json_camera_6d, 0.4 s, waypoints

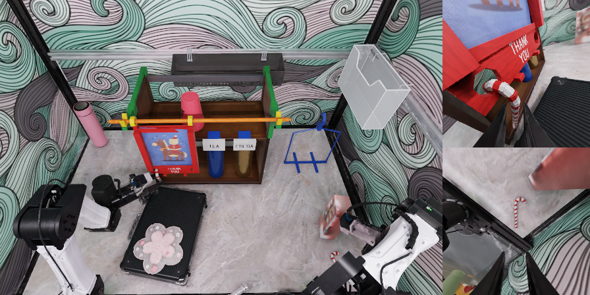R 402 294 688, 2 64 77, 72 -54 44, 34. L -217 111 896, 81 -38 45, 50 84 -19, 26. Camera 880, -1 -65 -76
{"right": {"position": [0.402, 0.294, 0.688], "rotation": [-0.692, -0.544, 0.474, 0.721, -0.539, 0.435], "gripper": 0.034}, "left": {"position": [-0.217, 0.111, 0.896], "rotation": [0.306, -0.382, -0.872, 0.504, 0.842, -0.192], "gripper": 0.026}}

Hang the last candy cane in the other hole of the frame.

{"right": {"position": [0.416, 0.326, 0.740], "rotation": [-0.797, -0.438, 0.416, 0.599, -0.658, 0.456], "gripper": 0.033}, "left": {"position": [-0.230, 0.120, 0.889], "rotation": [0.306, -0.386, -0.870, 0.503, 0.841, -0.196], "gripper": 0.026}}
